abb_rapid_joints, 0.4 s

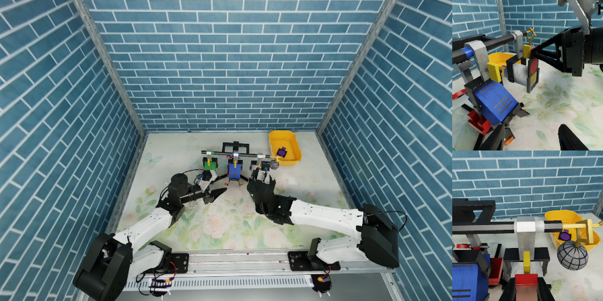R joints 59 77 44 7 62 24, 303 -95 215, 97 -9 -22, -10 -100 0, 21. L joints -24 65 24 28 41 9, 253 69 195, 39 -90 -16, -92 -40 0, 55. Camera -127 61 877, 64 -2 -77, -2 -100 1
T_ROB_R: MoveAbsJ [58.9,76.8,44.1,6.6,61.7,23.9], vmax, fine, tool0;
T_ROB_R: g_MoveTo 20.9;
T_ROB_L: MoveAbsJ [-24.2,64.9,24.2,28.1,41.1,8.7], vmax, fine, tool0;
T_ROB_L: g_MoveTo 54.7;

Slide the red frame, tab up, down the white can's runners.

T_ROB_R: MoveAbsJ [58.7,78.9,40.5,12.2,61.6,23.7], vmax, fine, tool0;
T_ROB_R: g_MoveTo 17.8;
T_ROB_L: g_MoveTo 54.6;
